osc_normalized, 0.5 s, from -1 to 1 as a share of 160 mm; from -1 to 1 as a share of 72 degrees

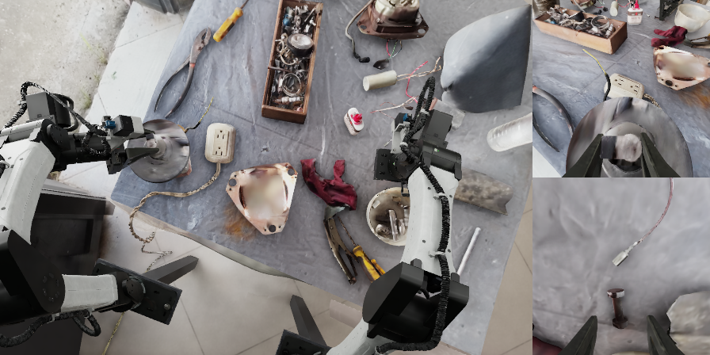R 475 -227 34, 12 3 -99, 25 -97 0, 47. L 325 282 136, 48 -70 -53, -81 -59 4, 34. Camera 248 -1 870, 12 4 -99, 35 -94 0

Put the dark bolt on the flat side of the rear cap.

[-0.010, 0.004, -0.020, 0.002, -0.001, 0.001, -0.02, -0.007, -0.007, -0.006, -0.003, 0.006, 0.000, 1.00]
